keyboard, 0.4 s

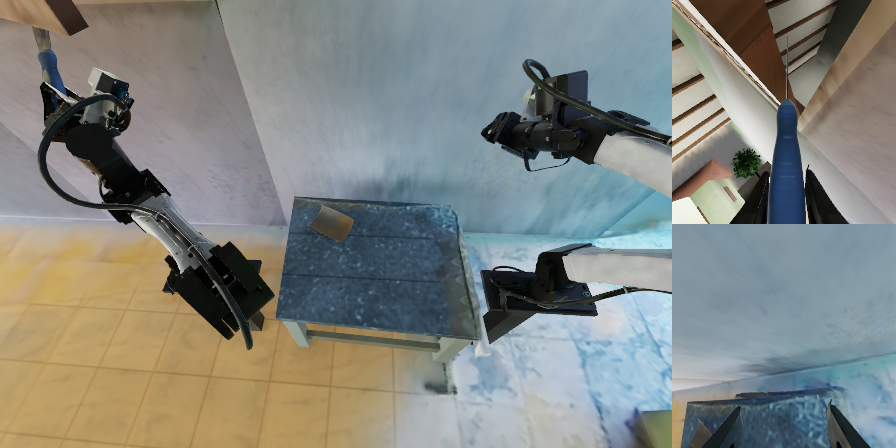R 351 481 569, -13 63 76, 90 40 -18, 58. L -500 275 489, -57 -47 67, 20 71 68, 23. Camera 1077, -4 82 57, 100 5 0

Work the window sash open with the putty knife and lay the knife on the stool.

R> x1 L> a4 r2 s28 i1 q1 l2 x23
